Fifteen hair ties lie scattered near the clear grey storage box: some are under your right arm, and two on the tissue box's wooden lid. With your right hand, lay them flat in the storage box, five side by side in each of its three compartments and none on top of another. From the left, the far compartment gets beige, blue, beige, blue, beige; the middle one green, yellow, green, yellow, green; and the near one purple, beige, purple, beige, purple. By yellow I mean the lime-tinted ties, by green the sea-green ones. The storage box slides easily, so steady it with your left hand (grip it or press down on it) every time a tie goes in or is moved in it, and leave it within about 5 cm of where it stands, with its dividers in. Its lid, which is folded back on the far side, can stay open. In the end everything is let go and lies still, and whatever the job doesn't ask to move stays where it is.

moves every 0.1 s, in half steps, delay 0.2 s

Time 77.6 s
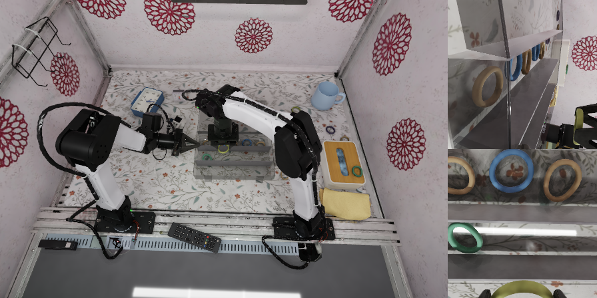C559 R503683363501600499600499502040 L480692370594533509533406502000

R485522499 L494518499495496507500
R487518496 L492518500495496507500
R487516496 L494518499495496507500
R487516496 L494518499495496507500
R489516496 L494518499495496507500
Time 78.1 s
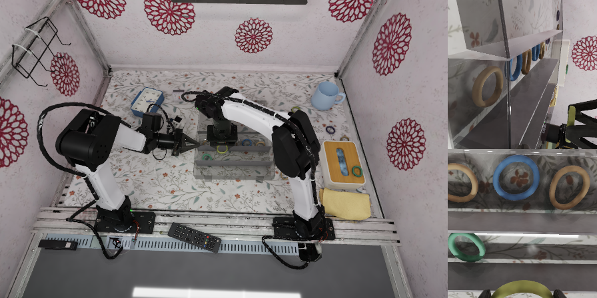C559 R502685364501600500600499502040 L480692370594533509533406502000

R491510498 L492518500495496507500
R496502499 L494518499495496507500
L494518499495496507500
L494518499495496507500
L492518500495496507500
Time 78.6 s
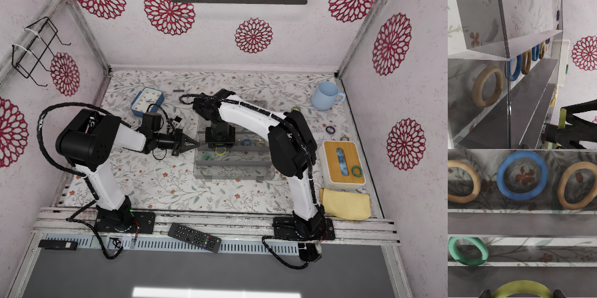C559 R501688363501600499600499501040 L480692370594533509533406502000

L492518500495496507500
R500520500 L494518499495496507500
R502544500 L494518499495496507500
R502564498 L494518499495496507500
R500572500 L494518499495496507500
R493562505 L494518499495496507500
R491550508 L494518499495496507500
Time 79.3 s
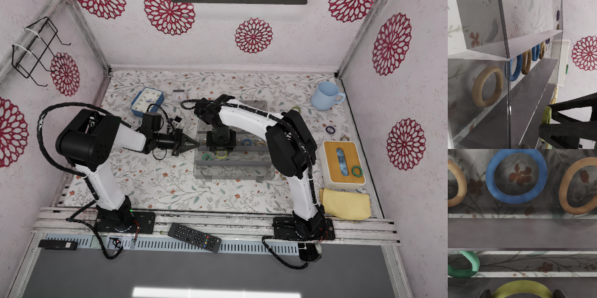C559 R502694362502600498600498501040 L480692370594533509533406502000

R493536507 L492518500495496507500
R495528505 L492518500495496507500
R498520502502500502514 L494518499495496507500
R500516500502500500509 L494518499495496507500
R500510500500500500505 L494518499495496507500
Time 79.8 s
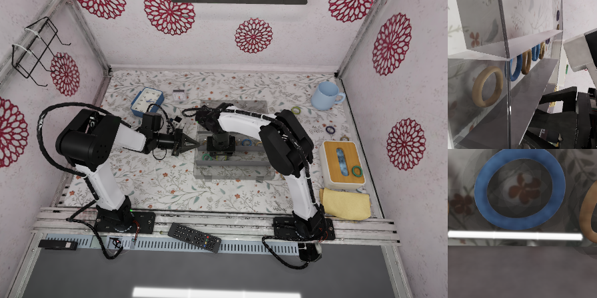C559 R501702363501600499600499501041 L480692370594533509533406502000

R502504498 L492518500495496507500
R502474500 L494518499495496507500
R504446497 L494518499495496507500
R514412509500500498514 L494518499495496507500
R524386520502498500514 L494518499495496507500
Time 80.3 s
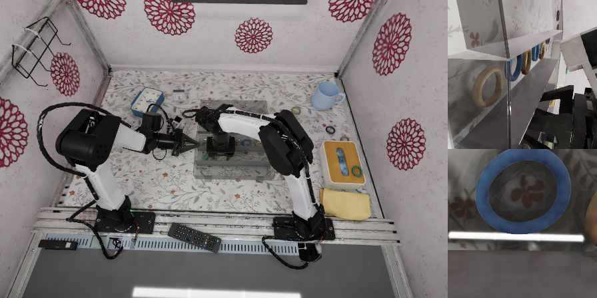C559 R501702363501600499600499501048 L480692370594533509533406502000

R566396544502494500508 L494518499495496507500
R605412565500490500500 L494518499495496507500
R637442585500486498500 L492518500495496507500
R641460593500480500500 L492518500495496507500
R632470592502472500500 L494518499495496507500
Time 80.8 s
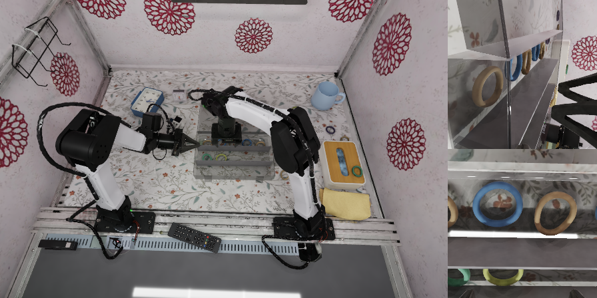C559 R509689371501600499600499501062 L480692370594533509533406502000

R626474593504466501500 L494518499495496507500
R623482596502464500500 L494518499495496507500
R629496595500464498500 L492518500495496507500
R630502593497466496500 L494518499495496507500
R632500588495468497500 L494518499495496507500
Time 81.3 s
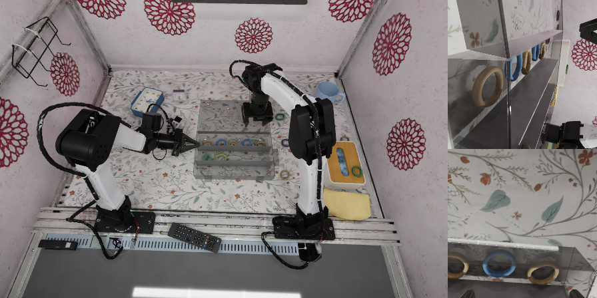C559 R536684391499600501600501509062 L480692370594533509533406502000

R623504584497470496500 L494518499495496507500
R615512577495472497500 L492518500495496507500
R585532548493476497500 L492518500495496507500
R555548530491480498500 L494518499495496507500
R528550507491484498500 L494518499495498507500
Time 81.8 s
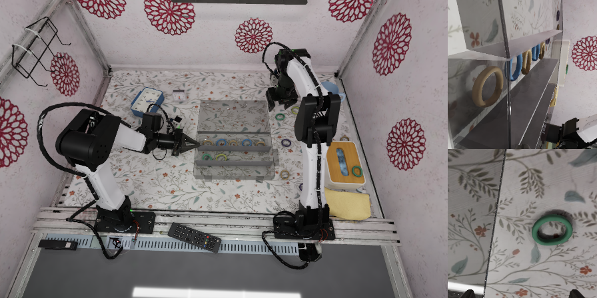C559 R560686412499600503598500520062 L480692370594533509533406502000

R509542506495488497500 L494518499495496507500
R506534511500492498500 L494518499495496507500
R506536511502494498500 L493518497495498507500
R505534507 L494518499495496507500
R507528503 L494518499495496507500
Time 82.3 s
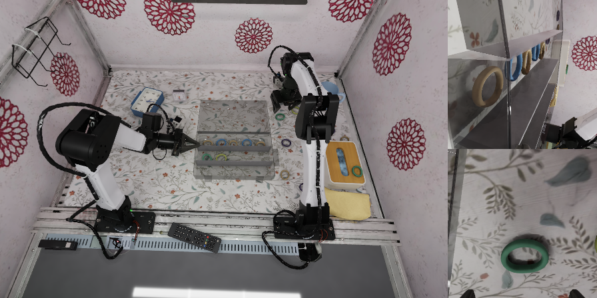C559 R565694415500600500597500525062 L480692370594533509533406502000

R505516503 L494518499495496507500
R506512501 L494518499495496507500
R506510499 L494518499495496507500
R506510497 L494518499495496507500
R506510497 L492518500495496507500
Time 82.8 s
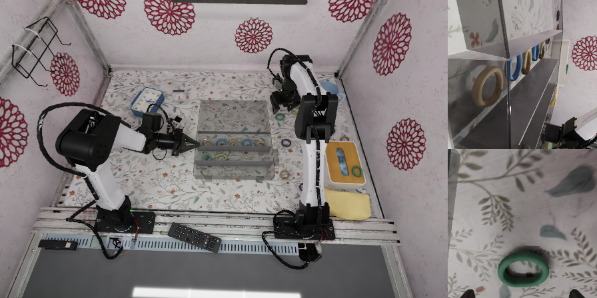C559 R565697416500600501597500525062 L480692370594533509533406502000

R504508497 L492518500495496507500
R504506497 L494518499495496507500
L494518499495496507500
L494518499495496507500
L492518500495496507500
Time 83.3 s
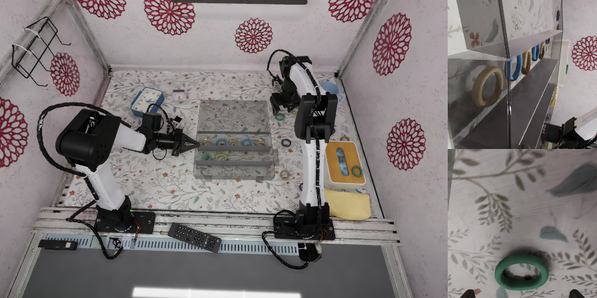C559 R565698415501600499596499527062 L480692370594533509533406502000

L494518499495496507500
R501514504 L494518499495496507500
R500528508 L494518499495496507500
R499536506 L494518499495496507500
R501538506 L494518499495496507500
R501540504500500502493 L494518499495496507500
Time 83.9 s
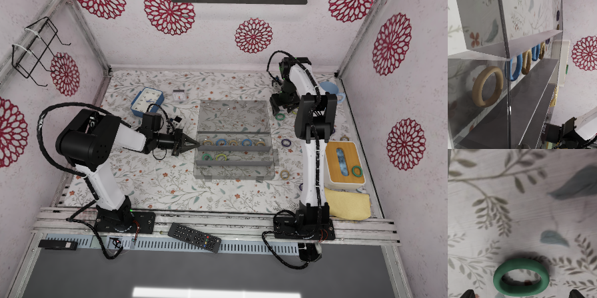C559 R565700416501600499596499527062 L480692370594533509533406502000

R499540506502500502493 L492518500495496507500
R499530506502500502471 L492518500495496507500
R499526504500500502475 L494518499495496507500
R498524502500500502486 L493518497495496507500
R498522500498500500489 L494518499495496507500
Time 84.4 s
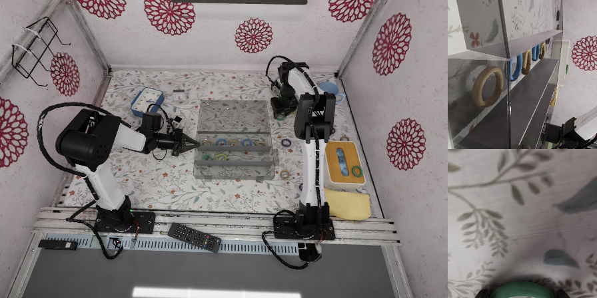C559 R565704416501600499596499527043 L480692370594533509533406502000

R498494500498500500489 L494518499495496507500
R498464500498500500489 L494518499495496507500
R498414502500502502490 L494518499495496507500
R498368500502504502490 L492518500495496507500
R483358477502508502490 L492518500495496507500
R469374445496510501490 L494518499495496507500
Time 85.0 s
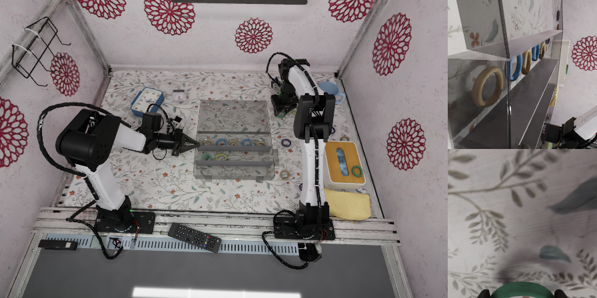C559 R565696419501600502596498528042 L480692370594533509533406502000

R441424395484516501490 L494518499495496507500
R409434377488518502490 L494518499495496507500
R387438369498520502490 L492518500495496507500
R378438389513522504490 L494518499495496507500
R383450401519528504490 L494518499495496507500
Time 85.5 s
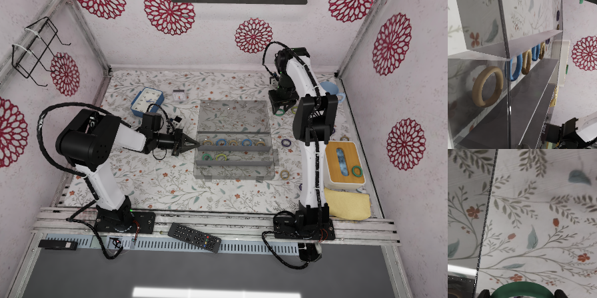C559 R557686404502600492597500523042 L480692370594533509533406502000

R386462406519530504490 L494518499495496507500
R387470404517532505490 L494518499495496507500
R387470402515532505490 L494518499495496507500
R389472402514530507490 L494518499495496507500
R396472404512530508490 L494518499495496507500
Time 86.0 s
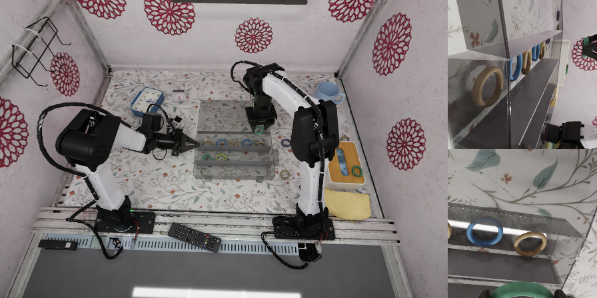C559 R534682379505600494599496515042 L480692370594533509533406502000

R416486427510526508490 L494518499495496507500
R435500450510524508490 L494518499495496507500
R461510479508520509490 L494518499495496507500
R475512499508516509490 L494518499495496507500
R482510512510512508490 L494518499495496507500
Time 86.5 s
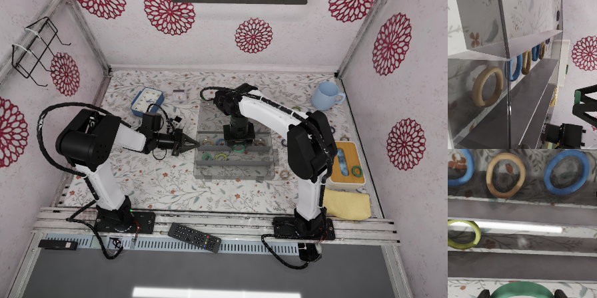C559 R517684362505600496600495507042 L480692370594533509533406502000

R484514513508508509490 L494516499495496507500
R487508509505506507490 L494516499495496507500
R491502506505504505490 L494518499495496507500
R491496504503504504490 L494518499495496507500
R494496501 L494518499495498507500
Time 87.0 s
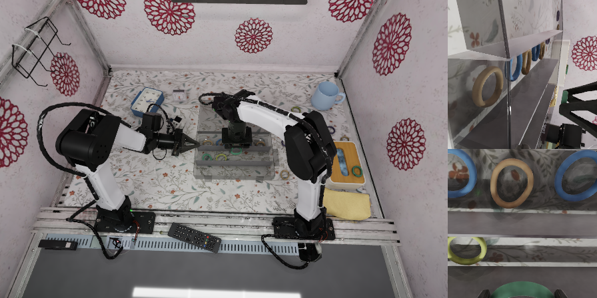C559 R515688363502600498600498503042 L480692370594533509533406502000

R496494499 L493518497495496507500
R496494499 L493518497495498507500
R496494499 L493518497495498507500
R496494499 L493518497495498507500
R496494499 L495518497495498507500
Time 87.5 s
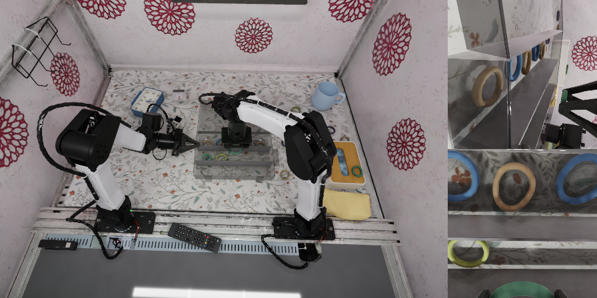C559 R515688363502600499600498501042 L480692370594533509533406502000

R496494501 L495518497495498507500
R496494501 L495516497495498507500
R496494501 L493518497495498507500
R498494500 L493518497495498507500
R498494500 L493518497495498507500
R498496502 L495518497495498507500
R498496502 L495518497495498507500
R500496502 L495518497495498507500
L493518497495498507500
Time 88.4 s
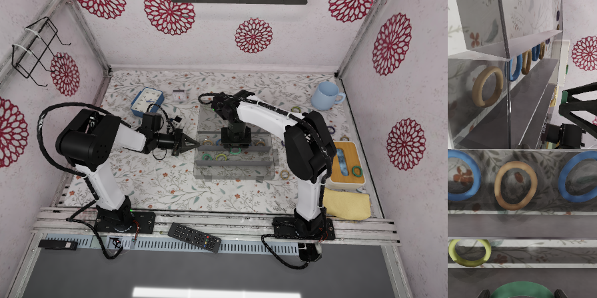C559 R514688363501600499600499501042 L480692370594533509533406502000

L493518497495498507500
L493516497495498507500
R502520500 L495518497495498507500
R502544500 L495518497495498507500
R502566498 L495518497495498507500
R504582497 L493516497495498507500
R500576500 L493516497495498507500
R496568503 L493518497495498507500
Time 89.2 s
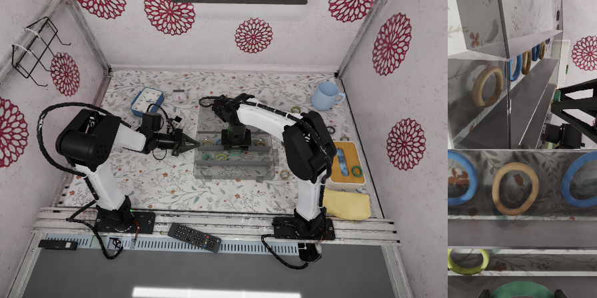C559 R514692363501600499600499501042 L480692370594533509533406502000

R498556502 L495518497495498507500
R500548500 L495518497495498507500
R502540498500500500514 L495518497495498507500
R505534495498500498509 L493516497495498507500
R505528493497500496505 L493518497495496507500
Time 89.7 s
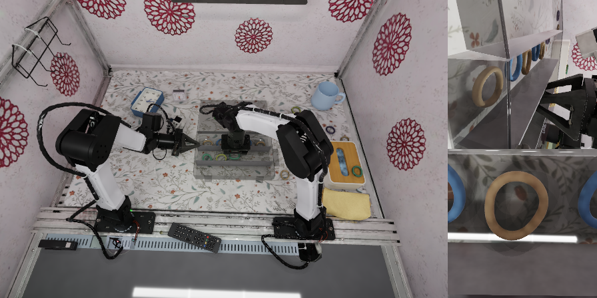C559 R514700364500600501600500501043 L480692370594533509533406502000

R505522493 L495518497495498507500
R507490493 L495518497495498507500
R507458493 L493516497495496507500
R522424506497500496512 L493518497495496507500
R534400520500500498512 L493518497495496507500
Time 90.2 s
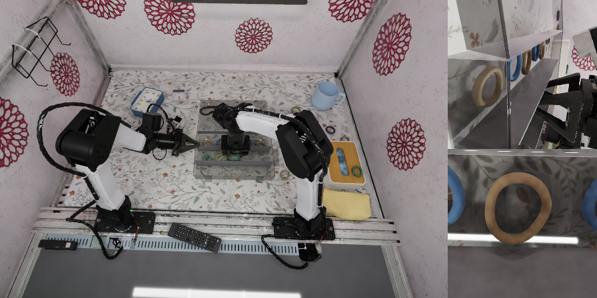C559 R514700363500600501600500501050 L480692370594533509533406502000

R577414548500500498507 L494518499495496507500
R616438571500500498500 L494518499495496507500
R642474588499500496500 L493518497495496507500
R644494592501494494500 L493518497495496507500
R635500598503490495500 L493518497495496507500
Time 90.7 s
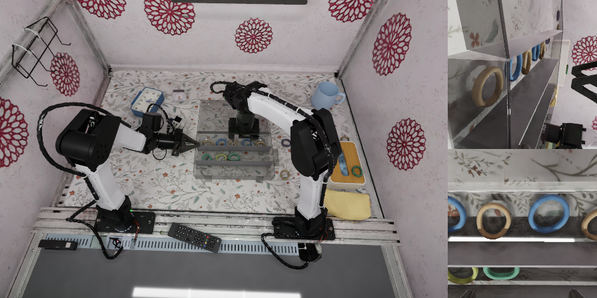C559 R524685374499600503600501497061 L480692370594533509533406502000

R630510603503486495500 L493518497495496507500
R633518604501486494500 L494516499495496507500
R635522604501488494500 L493518497495496507500
R635520604501488496500 L493518497495496507500
R634518602501488496500 L493518497495496507500
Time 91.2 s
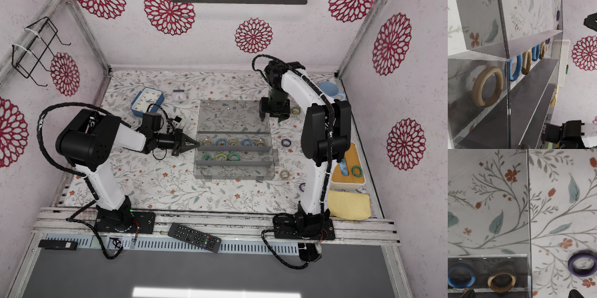C559 R551682395499600507600502495061 L480692370594533509533406502000

R629524597499488496500 L494516499495496507500
R624530592497488496500 L493518497495496507500
R592556565493490497500 L493518497495496507500
R563576541489490498500 L493518497495496507500
R531582510486492501500 L493518497495496507500
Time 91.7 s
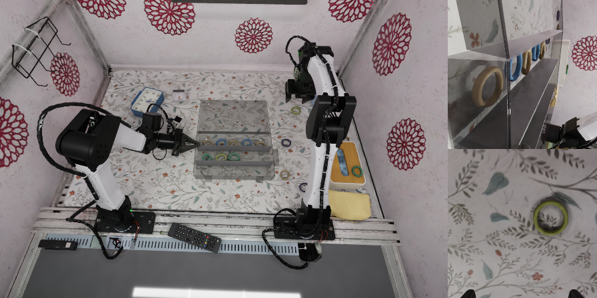C559 R580683421501599516600500496061 L480692370594533509533406502000

R509574506490492500500 L493518497495496507500
R505562507494494501500 L493518497495496507500
R506560511 L493518497495496507500
R506556509 L493518497495496507500
R507554505 L494518499495496507500
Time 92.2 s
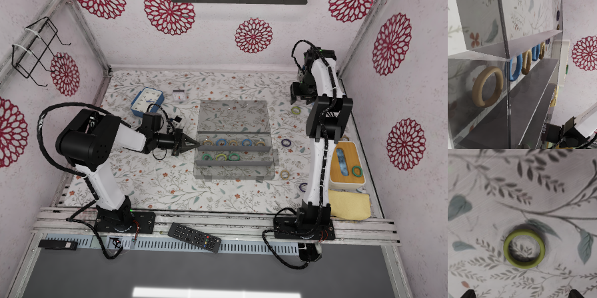C559 R584691423501599511600499498061 L480692370594533509533406502000

R506546501494498499500 L493518497495496507500
R506540499 L493516497495496507500
R506538499 L493518497495496507500
R506538499 L493518497495496507500
R504536497 L493518497495496507500
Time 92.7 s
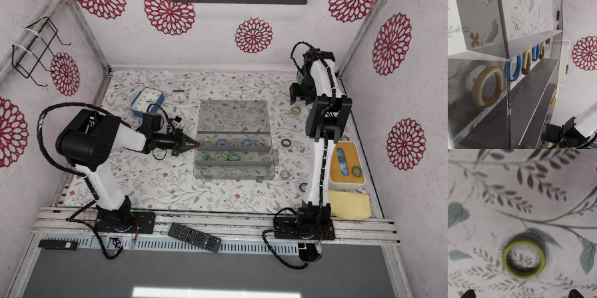C559 R584693424501599511600499499061 L480692370594533509533406502000

R504526497 L493518497495496507500
R502510500 L494516499495496507500
L493518497495496507500
R500494502 L493518497495496507500
R500494500 L493518497495496507500
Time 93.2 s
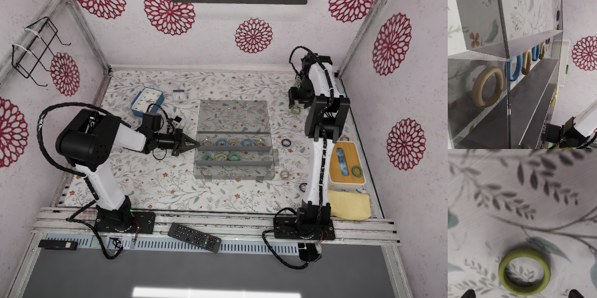C559 R584698424501600509600500500061 L480692370594533509533406502000

R500494500 L494518499495496507500
R500494500 L493518497495496507500
R500494500 L493518497495496507500
R500494500 L493518497495496507500
R500494500 L493518497495496507500
R500496500 L493518497495496507500
R500496500 L493518497495496507500
R503510506 L493518497495496507500
R504526507 L493518497495496507500
R504534509 L493518497495496507500
R502544508 L493518497495496507500
R500558502498500500492 L493518497495496507500
R500566498496500501492 L493518497495496507500
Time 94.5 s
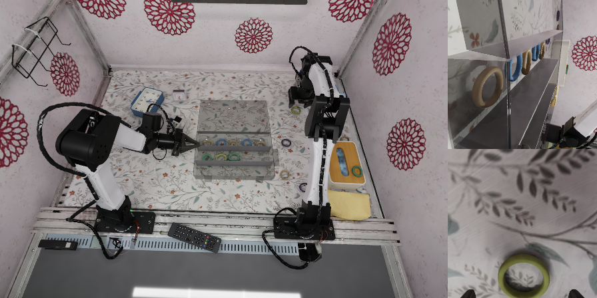C559 R584699425501599510600499500061 L480692370594533509533406502000

R500554500498500500470 L494518499495496507500
R501534506500500500474 L493518497495496507500
R501526504500500500486 L493518497495496507500
R500524502500500500489 L493518497495496507500
R502492498500500500489 L493518497495496507500
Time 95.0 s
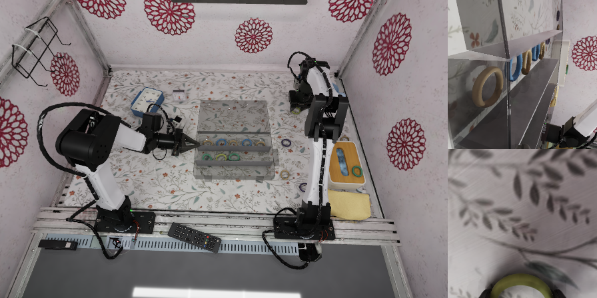C559 R584704425501600509600499500039 L480692370594533509533406502000

R501460494498500500489 L494518499495496507500
R500410488500500500490 L494518499495496507500
R499364486504500499490 L494518499495496507500
R481372455498500500490 L493518497495496507500
R461390424490500502490 L493518497495496507500
R428436382482500502490 L493518497495496507500
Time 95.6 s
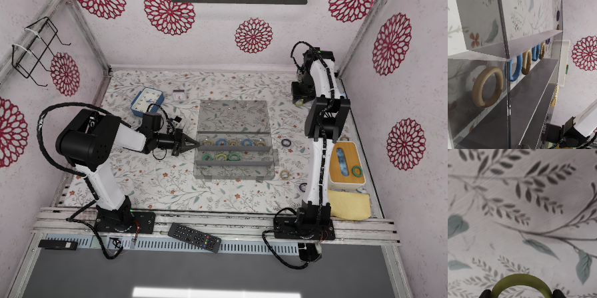C559 R584690426502599515600498500039 L480692370594533509533406502000

R396450368488500502490 L493518497495496507500
R374460366 L493518497495496507500
R372462389512502500490 L493518497495498507500
R381472401516506501490 L493518497495496507500
R387482402515508501490 L493518497495496507500
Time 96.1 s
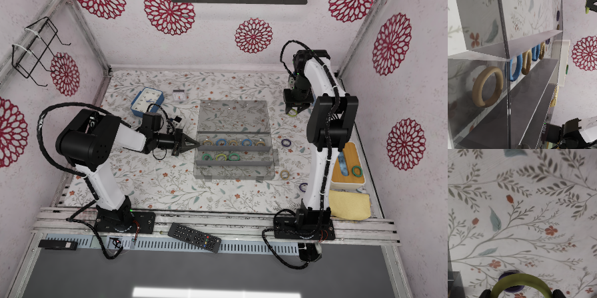C559 R568681400500600500600500503039 L480692370594533509533406502000

R390486397510510500490 L495518497495498507500
R389486393510510500490 L493518497495496507500
R391488391510512500490 L493518497495496507500
R394490388508514500490 L494518499495496507500
R416502413508514500490 L493518497495496507500
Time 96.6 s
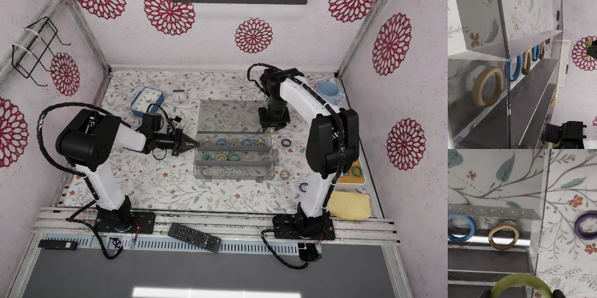C559 R541679374501600503600499507039 L480692370594533509533406502000

R434516435506516501490 L493518497495496507500
R466528470506516501490 L494518499495496507500
R485534495506514501490 L493518497495496507500
R496534511508512500490 L493518497495496507500
R496536513508508500490 L493518497495496507500
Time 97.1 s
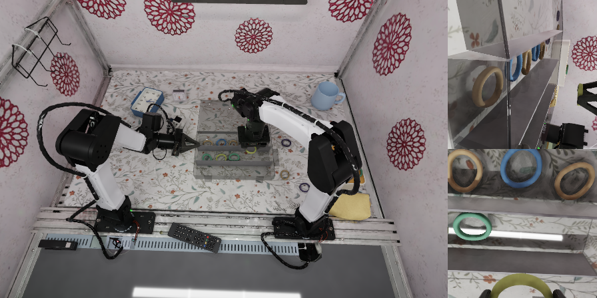C559 R528682361501600503600499505039 L480692370594533509533406502000

R498528511506506499490 L493518497495496507500
R499522506 L494518499495496507500
R501514504 L493518497495496507500
R502512500 L494518499495496507500
R504510499 L493518497495498507500
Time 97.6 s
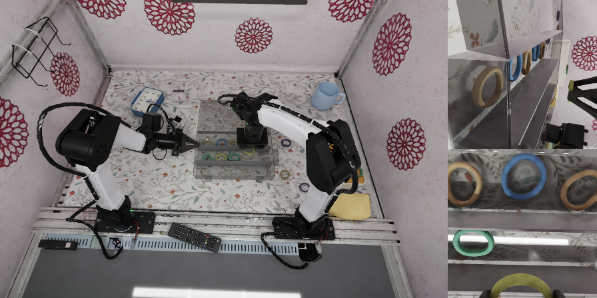C559 R527686362499600505600500502039 L480692370594533509533406502000

R506510497 L493518497495496507500
R504510497 L493516497495496507500
R504508497 L493518497495498507500
R500504498 L493518497495496507500
L493518497495498507500
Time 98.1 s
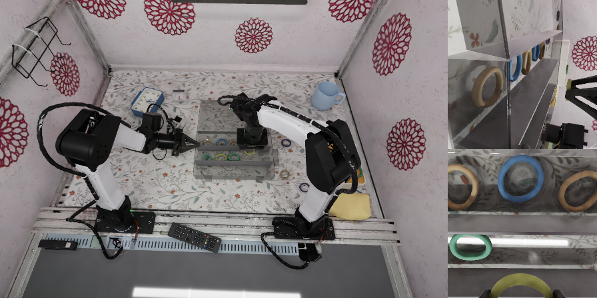C559 R527687362501600506600499500039 L480692370594533509533406502000

L495518497495498507500
L493518497495498507500
L495518497495498507500
L493516497495498507500
R499522504 L495518497495498507500
R496544511 L493518497495498507500
R496564513 L495518497495498507500
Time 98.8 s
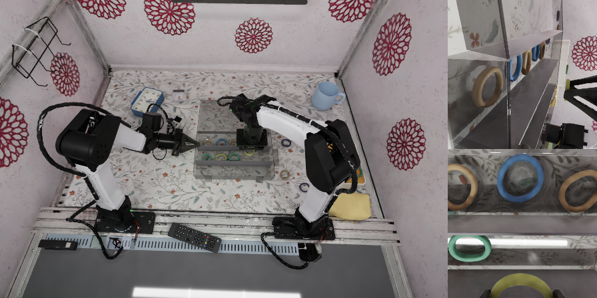C559 R527687362501600506600499500039 L480692370594533509533406502000

R495572515 L493518497495498507500
R493556516 L495518497495498507500
R493540518505500505490 L493518497495498507500
R493526518505500505490 L495518497495498507500
R494522513505500503490 L493518497495498507500
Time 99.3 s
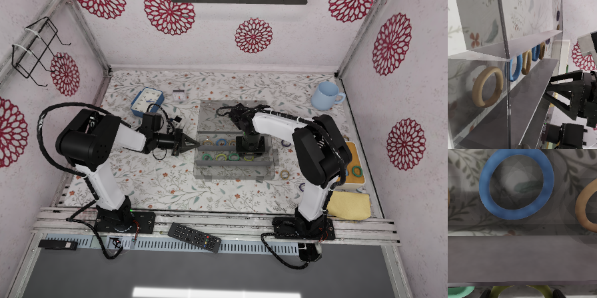C559 R527700362503600504600497500039 L480692370594533509533406502000

R498516509503500504514 L495518497495498507500
R499510506502500502509 L493518497495498507500
R499502506502500502506 L495518497495498507500
R499498506 L493518497495498507500
R500466502 L495518497495498507500
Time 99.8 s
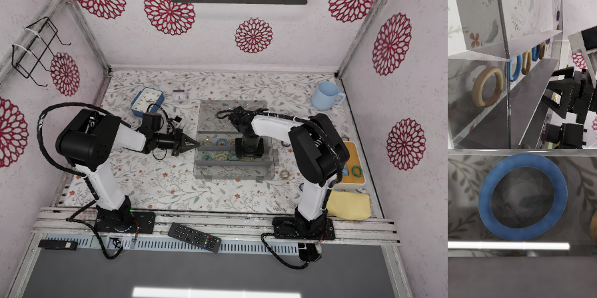C559 R527703364502600506600498500048 L480692370594533509533406502000

R502434498 L495518497495498507500
R501382496500492502514 L495518497495498507500
R500336498503486504514 L493518497495496507500
R532336486503476504508 L493518497495496507500
R570360470498468500500 L493518497495496507500
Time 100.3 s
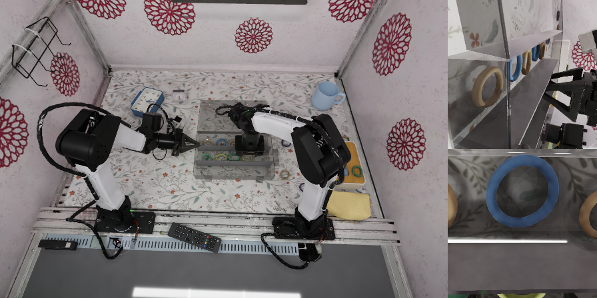C559 R526696364502600505600498501058 L480692370594533509533406502000

R628416446491456494500 L493516497495496507500
R660452444489448494500 L493518497495496507500
R670476442489436496500 L493518497495496507500
R668486440489424498500 L493518497495496507500
R659488446492416500500 L493518497495496507500
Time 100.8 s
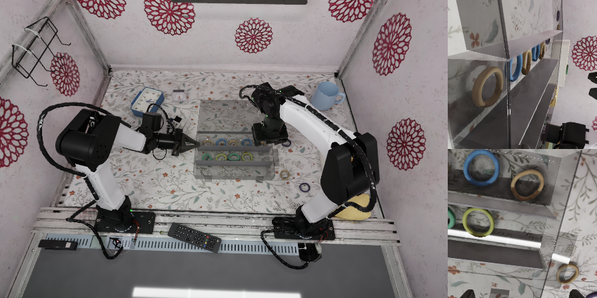C559 R549675360502600506598497520062 L480692370594533509533406502000

R655490449494410501500 L494518499495496507500
R652490452494408503500 L493518497495496507500
R650490452495406505500 L493518497495496507500
R646490453497406505500 L493518497495496507500
R646490455497408505500 L493518497495496507500
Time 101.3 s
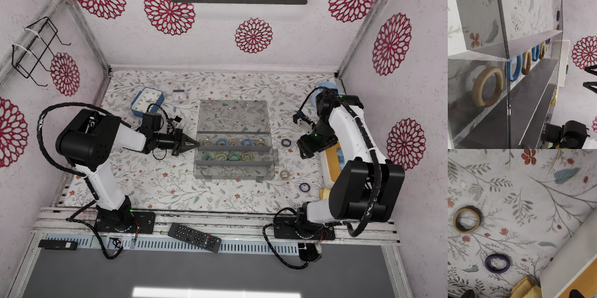C559 R581675352503600502586496551062 L480692370594533509533406502000

R643492462497414505500 L493518497495496507500
R645490469499420504500 L493518497495496507500
R620502478503434504500 L493518497495496507500
R598512489504446501500 L493518497495496507500
R555522501504460501500 L494516499495496507500
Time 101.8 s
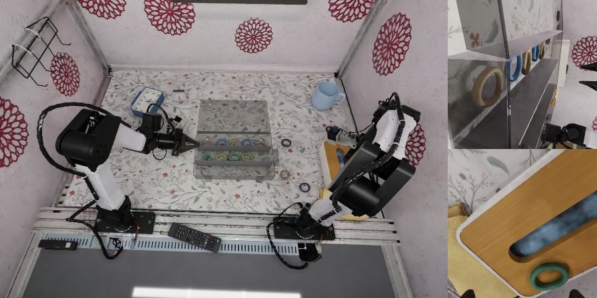C559 R613676342501600498561501579062 L480692370594533509533406502000

R531524512504472501500 L493518497495496507500
R519524515506484499500 L493518497495496507500
R513528512504490501500 L493516497495496507500
R505522505502494502500 L493518497495496507500
R502512502 L493518497495496507500
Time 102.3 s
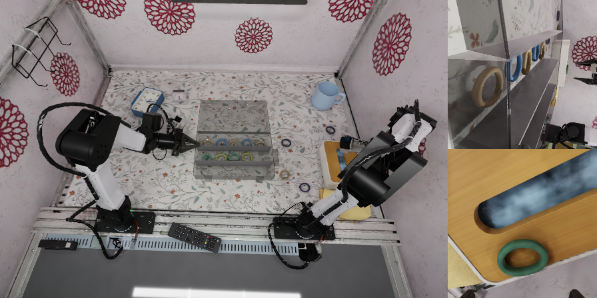C559 R623681342501600499546501589062 L480692370594533509533406502000

L493518497495496507500
L493518497495496507500
R495500497 L493518497495496507500
R495500497 L494518499495496507500
R493500497 L493518497495496507500
